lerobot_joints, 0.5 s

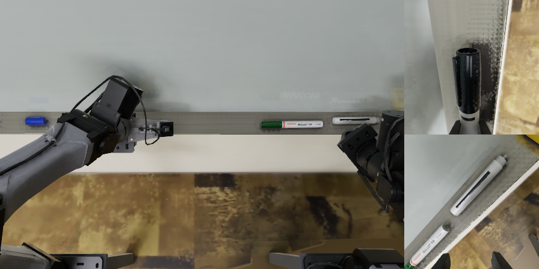R joints -1 60 31 -26 4 46, 269 -320 74, 56 -7 -83, -64 -68 -37, 41. L joints -28 95 50 -23 -9 64, 321 176 19, 39 -2 -92, -92 0 -39, 16. Camera 62 9 787, 29 -1 -96, 0 -100 1
{"right_j1.pos": -0.8, "right_j2.pos": 60.5, "right_j3.pos": 31.2, "right_j4.pos": -26.1, "right_j5.pos": 4.1, "right_j6.pos": 46.5, "right_grip.pos": 44, "left_j1.pos": -28.2, "left_j2.pos": 95.3, "left_j3.pos": 50.1, "left_j4.pos": -22.9, "left_j5.pos": -8.9, "left_j6.pos": 63.8, "left_grip.pos": 17}

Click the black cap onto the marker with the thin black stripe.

{"right_j1.pos": -9.6, "right_j2.pos": 70.3, "right_j3.pos": 36.5, "right_j4.pos": -21.3, "right_j5.pos": -0.2, "right_j6.pos": 72.6, "right_grip.pos": 45, "left_j1.pos": -28.2, "left_j2.pos": 95.3, "left_j3.pos": 50.1, "left_j4.pos": -22.9, "left_j5.pos": -8.9, "left_j6.pos": 63.8, "left_grip.pos": 0}
